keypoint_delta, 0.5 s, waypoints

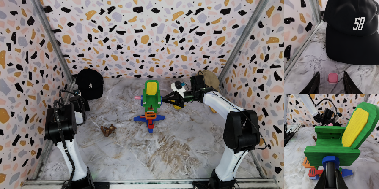R 145 651 528, -96 26 2, 2 -1 100, 13. L -383 829 633, -27 48 84, 95 2 30, 40. Camera 867, 2 76 65, 100 -3 0

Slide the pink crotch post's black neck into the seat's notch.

R500500500500500513500500486 L501503500507501500498502498
